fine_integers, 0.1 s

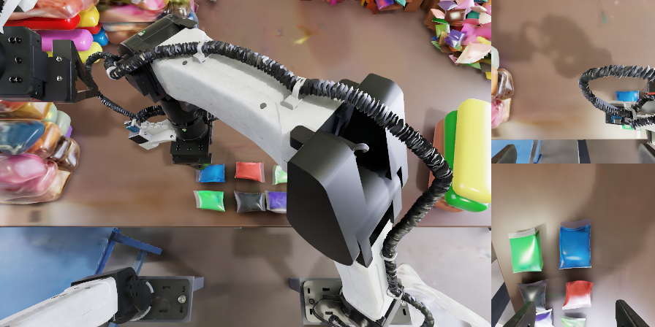R 279 97 123, -1 -1 -100, 100 1 -1, 62. L 275 260 315, 44 0 -90, 0 -100 0, 93. Camera 55 -1 549, 42 1 -91, 1 -100 0
27900,9741,12311,-22071,-22336,137,6169,27499,26028,31519,30590,11,7148,9349

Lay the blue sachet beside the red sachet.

27894,9730,12098,-22073,-22340,252,6214,27497,26023,31520,30584,1,7135,9364
